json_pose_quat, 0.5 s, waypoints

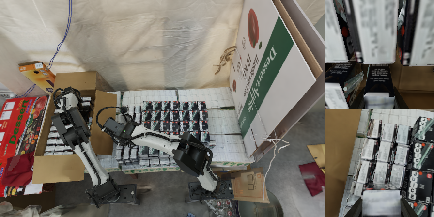R 287 155 124, 57 8 -82, 17 -99 2, 47. L 401 426 -8, -2 -1 -100, 100 2 -2, 32. Camera -81 3 967, 49 -2 -87, -4 -100 0
{"right": {"position": [0.287, 0.155, 0.124], "rotation": [0.018, -0.949, -0.083, -0.303], "gripper": 0.047}, "left": {"position": [0.401, 0.426, -0.008], "rotation": [0.004, -0.700, -0.714, 0.012], "gripper": 0.032}}

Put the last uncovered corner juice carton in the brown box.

{"right": {"position": [0.278, 0.148, 0.135], "rotation": [0.019, -0.949, -0.085, -0.301], "gripper": 0.068}, "left": {"position": [0.400, 0.426, -0.011], "rotation": [0.003, -0.700, -0.714, 0.009], "gripper": 0.042}}
